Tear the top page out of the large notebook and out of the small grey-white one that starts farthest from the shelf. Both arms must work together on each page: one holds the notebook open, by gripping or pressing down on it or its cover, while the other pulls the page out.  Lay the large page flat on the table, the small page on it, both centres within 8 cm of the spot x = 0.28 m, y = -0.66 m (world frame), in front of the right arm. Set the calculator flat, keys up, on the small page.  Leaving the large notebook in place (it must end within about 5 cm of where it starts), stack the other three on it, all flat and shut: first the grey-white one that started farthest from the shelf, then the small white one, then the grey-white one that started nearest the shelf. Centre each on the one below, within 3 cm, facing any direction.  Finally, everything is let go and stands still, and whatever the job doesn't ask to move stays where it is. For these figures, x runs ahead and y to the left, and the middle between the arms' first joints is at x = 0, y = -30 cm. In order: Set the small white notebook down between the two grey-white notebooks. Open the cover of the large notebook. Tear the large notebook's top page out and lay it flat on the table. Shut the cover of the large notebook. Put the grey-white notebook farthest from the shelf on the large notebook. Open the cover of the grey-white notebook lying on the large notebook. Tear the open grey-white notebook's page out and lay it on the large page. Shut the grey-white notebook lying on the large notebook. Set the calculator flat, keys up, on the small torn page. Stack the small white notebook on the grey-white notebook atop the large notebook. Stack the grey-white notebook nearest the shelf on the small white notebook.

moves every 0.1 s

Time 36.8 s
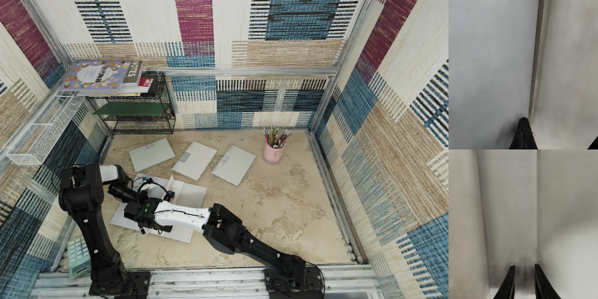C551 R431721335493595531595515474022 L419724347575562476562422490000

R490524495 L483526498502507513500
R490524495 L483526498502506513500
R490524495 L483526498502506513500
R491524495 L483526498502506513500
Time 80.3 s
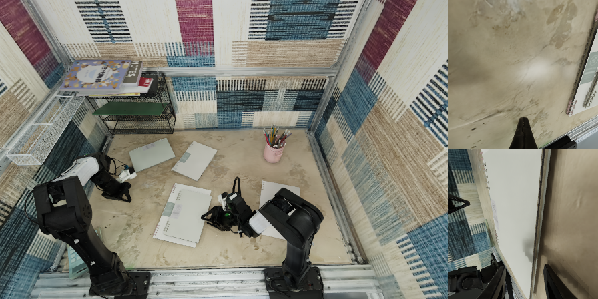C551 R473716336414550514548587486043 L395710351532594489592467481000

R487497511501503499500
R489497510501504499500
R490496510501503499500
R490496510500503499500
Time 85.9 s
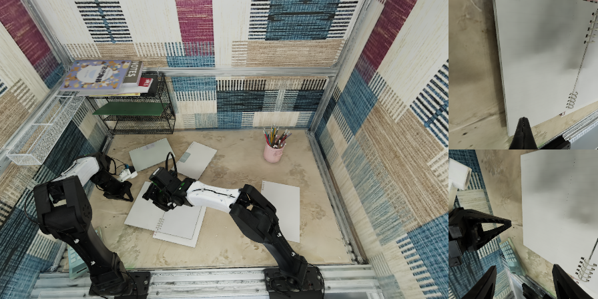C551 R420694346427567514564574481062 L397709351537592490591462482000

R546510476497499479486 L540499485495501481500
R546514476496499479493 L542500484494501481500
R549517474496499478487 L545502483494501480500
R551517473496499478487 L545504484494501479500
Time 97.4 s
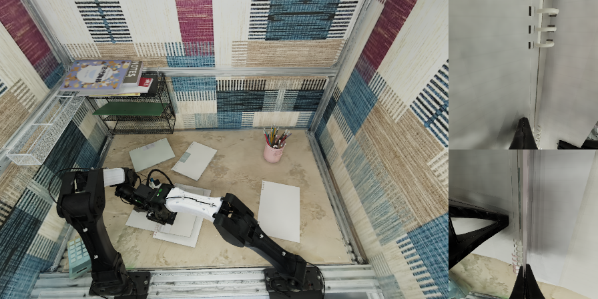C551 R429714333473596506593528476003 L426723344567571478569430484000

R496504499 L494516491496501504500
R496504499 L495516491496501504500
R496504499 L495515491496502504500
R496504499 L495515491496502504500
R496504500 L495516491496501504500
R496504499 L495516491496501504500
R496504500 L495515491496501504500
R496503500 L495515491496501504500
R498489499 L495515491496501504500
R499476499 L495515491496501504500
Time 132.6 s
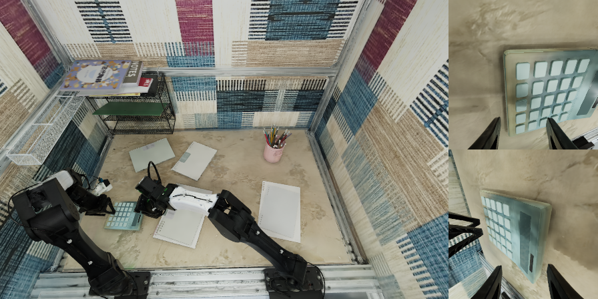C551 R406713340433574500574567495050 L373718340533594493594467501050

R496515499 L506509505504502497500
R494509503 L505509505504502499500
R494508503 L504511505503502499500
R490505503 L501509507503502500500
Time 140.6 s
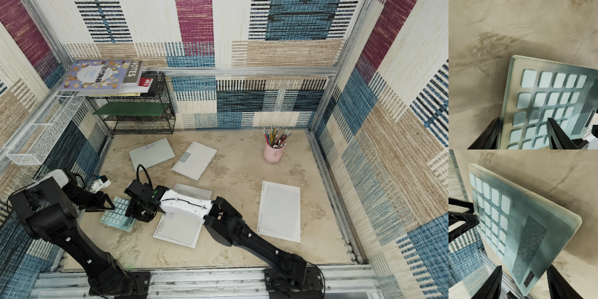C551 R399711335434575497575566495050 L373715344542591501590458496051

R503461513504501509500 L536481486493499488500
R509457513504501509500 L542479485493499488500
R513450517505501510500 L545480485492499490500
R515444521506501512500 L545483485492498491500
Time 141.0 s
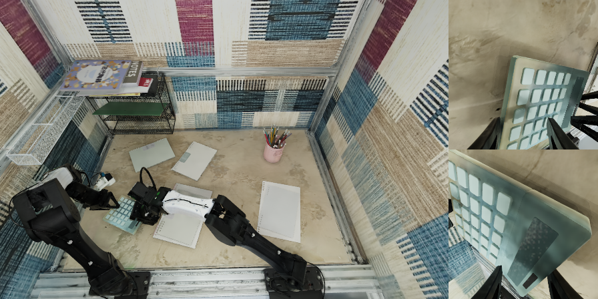C551 R404713333438578494578562494050 L380711344545589500589455493051

R518442525507501512500 L546486486491497492500
R520443527508502513500 L547488485491496492500
R520447528509502513500 L547491486491496493500
R520449528509502514500 L546493488492496493500
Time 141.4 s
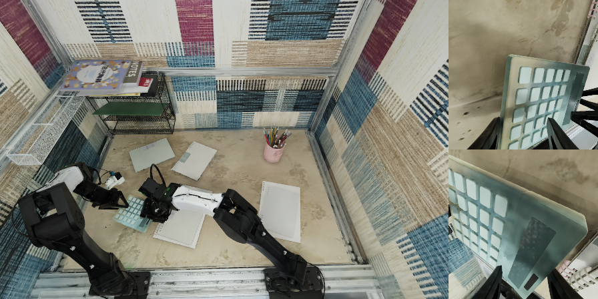C551 R416710334440580492580559492050 L392708343545589497589455493051

R518451528509501514500 L545495490493496493500
R517453527509501514500 L545496492494496493500
R516454525509500514500 L544496494495496494500
R517455523509500514500 L545496496496496494500
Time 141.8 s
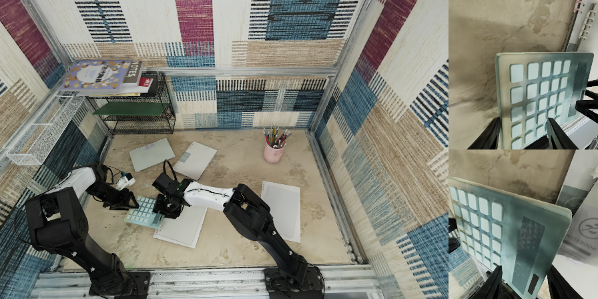C551 R426710338442581494581558491050 L401708342544589494589455494051

R516455521509497514500 L544496498497494494500
R515457518508494514500 L544496501499492494500
R515460516507494514500 L543497504500492493500
R516463513507494514500 L544498507501494493500
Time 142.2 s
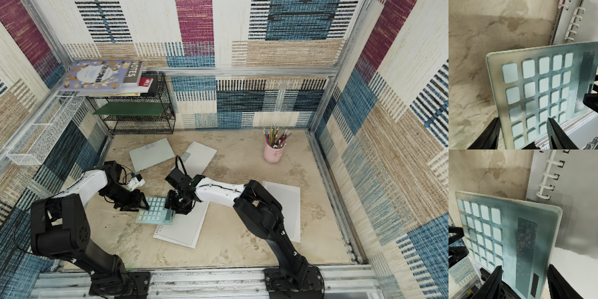C551 R439709342442581495582557493050 L413708341543590493590457497051

R515466510506495514500 L544500509501495492500
R511467509506496514500 L540500510502496493500
R505467508506496514500 L534499511503496493500
R501466508506496514500 L530497511504496493500
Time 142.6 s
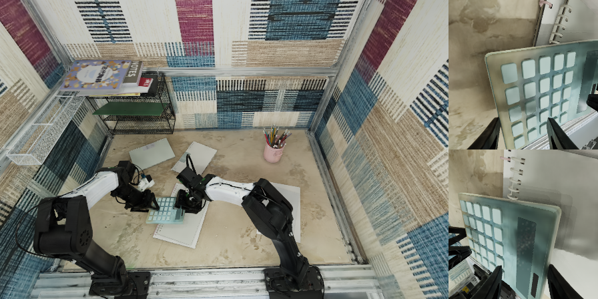C551 R447710343443582495582557494050 L422710341542590492591458499051

R498466507506496514500 L527496512505497492500
R496466507505496514500 L525496511505498492500
R495467506505496513500 L524495512505499492500
R493467506505497513500 L523495511505499492500
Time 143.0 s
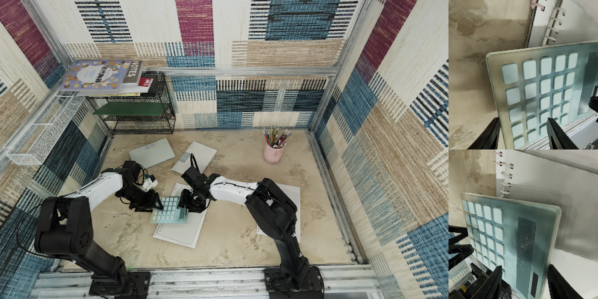C551 R451710343442582495582557495050 L425711342542591493591458501051

R494468505505497513500 L523495511505499492500
R494468505504497513500 L523495511505500492500
R494468505504497513500 L523495511505500492500
R491468505504497513500 L521495511505500492500
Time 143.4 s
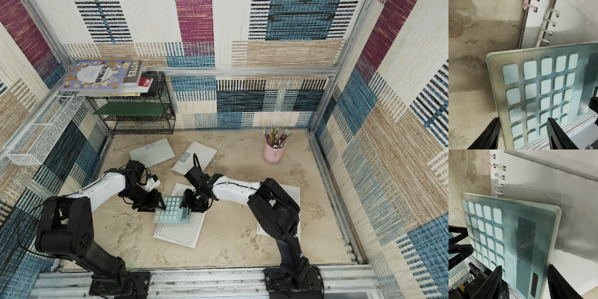C551 R453710344443582496582557495050 L428711342542591493591458501051

R489468504504497513500 L518495510505500492500
R487468504504497513500 L516495510505500492500
R486468504504497513500 L515495510505500492500
R486468504504497513500 L515494510505500492500
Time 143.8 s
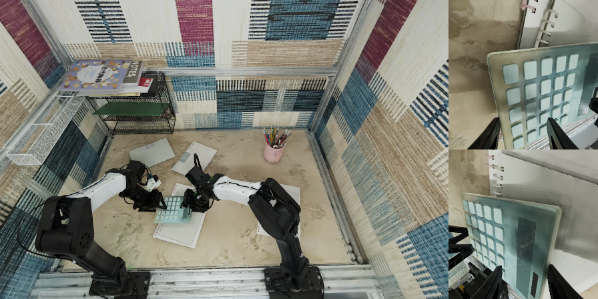C551 R454710344443582496582557495050 L429711342542591494591458502051

R486468504504497513500 L515494510505501492500
R486468504504497513500 L515494510505501492500
R486468504504497513500 L515494510505501492500
R486468504504497513500 L515494510505501492500
R486470505504497513500 L515495511505501492500
R486473507504497513500 L515496513505501492500
R486478508504497513500 L515499514505501492500
R485483509504497513500 L515502516505501492500
R485488509504497513500 L515505515504501492500
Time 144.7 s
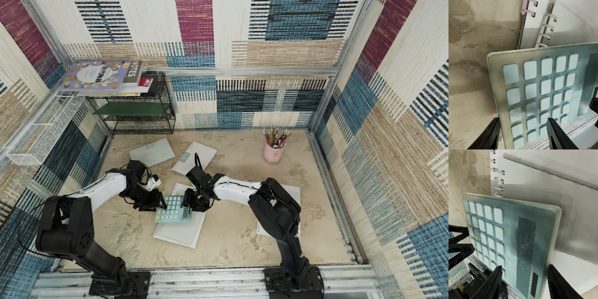C551 R454710345442581496581558496050 L429712343542591495591458501051

R485492508503497512500 L515507514504501492500
R485496506502497511500 L514507512504501493500
R485500505502497511500 L513507511504501493500
R486501504502497510500 L513507509503501493500
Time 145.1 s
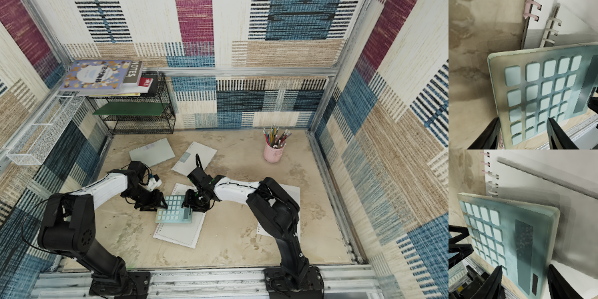C551 R454713346441581497581559496050 L429714344542591495591458501051

R487499504502497509500 L512508508503500494500
R490497503501498507500 L509508507503500495500
R492499503501499506500 L507509505502500497500
R495501503501500504500 L504510503502500498500
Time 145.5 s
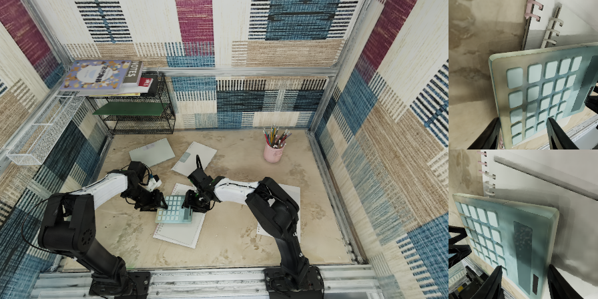C551 R454714346441580497580559496050 L429714344542591495591458501051

R498503502501500501500 L502510502502499500500
R502502502501501500500 L499509502
R506501501501501499500 L496507502501499501500
R510499499 L493503503
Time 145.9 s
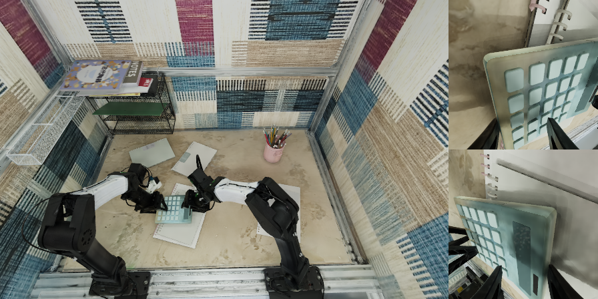C551 R454714346440580498580560497050 L429716343542590495591458502051

R514496497500501497500 L490500505
R520482497499501497500 L486498507503499493500
R527468497499501497500 L484496510503499485500
R527470497499502496500 L485498511503499486500
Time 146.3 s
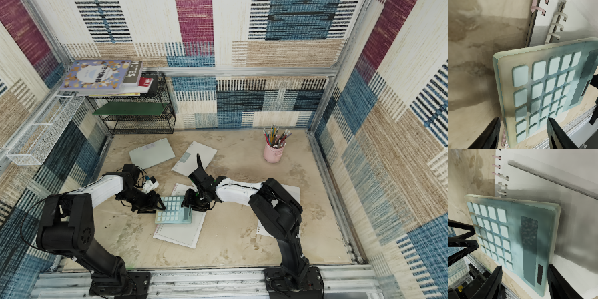C551 R454708346438578500578562500050 L426715343551586495586449504051

R539477497497502494487 L488500510503501487495
R553490498495503490487 L491500511504502487495
R565496497494503487493 L490498512504502485500
R557501494494503487500 L489500512504501490500
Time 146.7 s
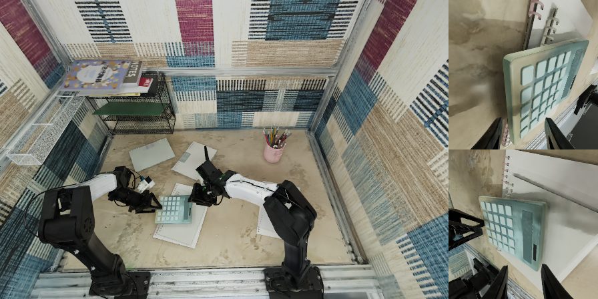C551 R461702348438578502578562500038 L425714343563577495578437504047

R556501490494502488490 L491501510504501490500
R558503489494501488490 L493502507504502489500
R566503489493501487495 L492503507503501487500
R556502491494502488500 L491504507503500491500
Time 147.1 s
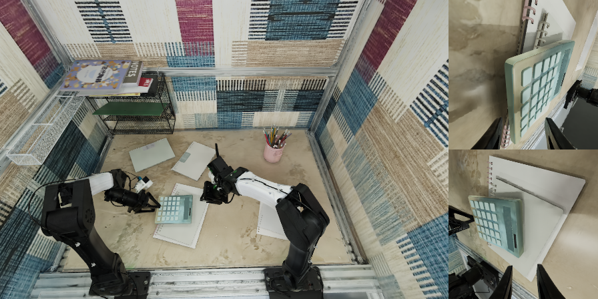C551 R472700348442581503581558499028 L424714344573568496568427504047

R555502489494501489491 L492504506503501490500
R558504485493501489491 L492503506503501489500
R565504485492501488495 L490505506502501486500
R556504486492502489500 L491505504502500490500
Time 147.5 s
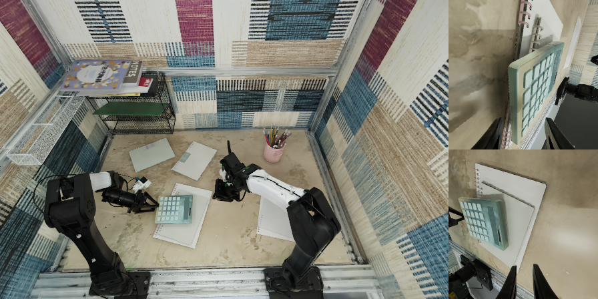C551 R484698350445584504584555499019 L423714345581558496558419504047

R554503484492501490491 L493504502502501489494
R556505481492500490491 L493502502503501488494
R563505480491500489495 L491504502502500486500
R553504481492501491500 L492505501501500490500
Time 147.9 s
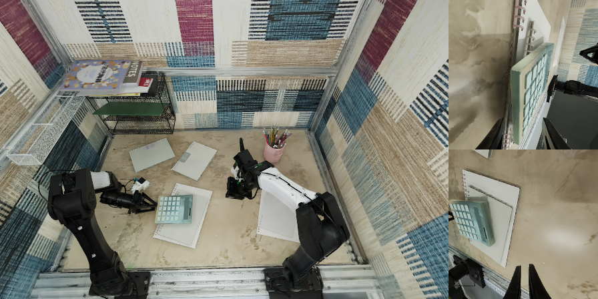C551 R496697351449586505586551498010 L422715346589546497546411503041

R551504479491500491490 L494503499501501495500
R553505477491500491490 L496501500
R560505478490500490500 L495503500
R550505477490501492500 L495505500
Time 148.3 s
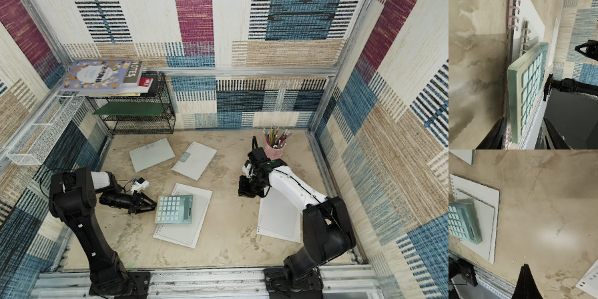C551 R510696353453588507588548497000 L422714346591541497541409501041

R548505475490499492500 L495505499
R550505474490499492500 L495506499
R558504474490500492500 L496505499
R547503474490500493500 L497504498
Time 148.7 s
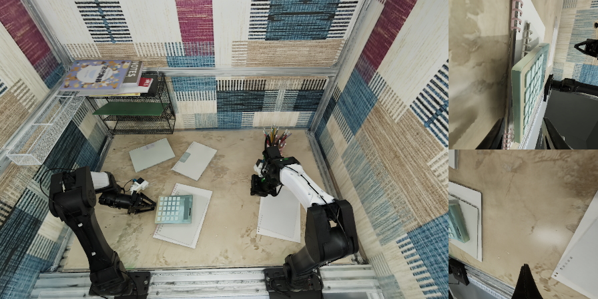C551 R520696354455589507589545497000 L421715346591541498541409501041

R545503472490499493500 L498503498
R547504472490499492500 L499502498
R555503473490500492500 L499502499
R544502474490501493500
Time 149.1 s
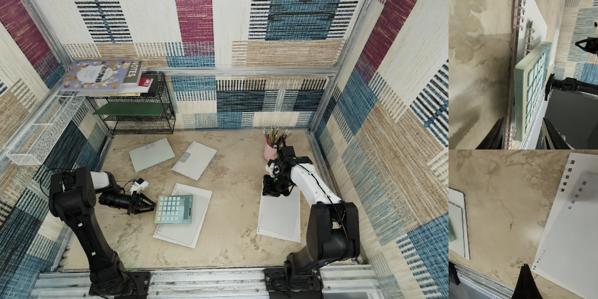C551 R533697354459591507591541496000 L420715346591542497542409501041

R542501473490499494500
R543500474490499494500
R551500476490500494500
R540501476489500495500
